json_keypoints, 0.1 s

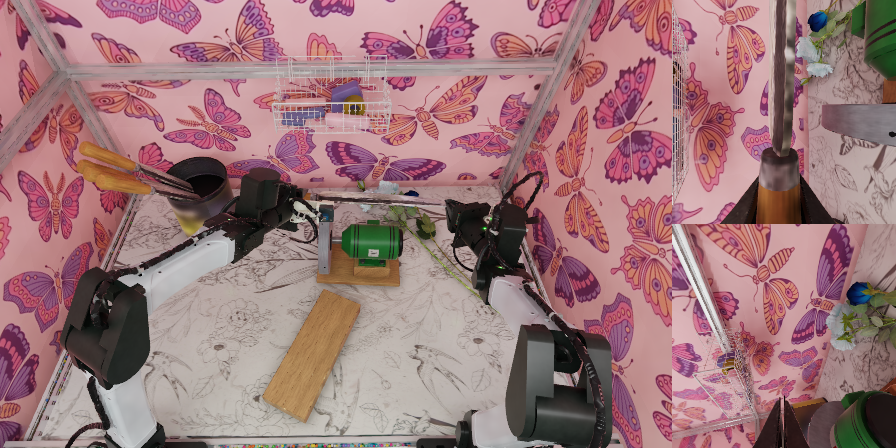R 454 -304 246, 94 27 -19, -20 2 -98, 2. L 490 20 237, 78 -44 -43, -48 2 -88, 25. Camera -119 -51 882, 63 0 -77, -1 -100 -1
{"right": {"points": [340.3, -336.6, 268.9, 455.8, -304.3, 256.9, 451.2, -303.8, 235.0]}, "left": {"points": [396.4, 72.9, 288.8, 479.5, 19.9, 216.8, 501.2, 19.1, 256.6]}}

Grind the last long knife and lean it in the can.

{"right": {"points": [340.8, -337.2, 269.9, 456.4, -305.9, 257.7, 452.6, -305.7, 238.0]}, "left": {"points": [394.3, 74.2, 292.0, 482.6, 19.9, 230.8, 492.4, 19.7, 248.2]}}
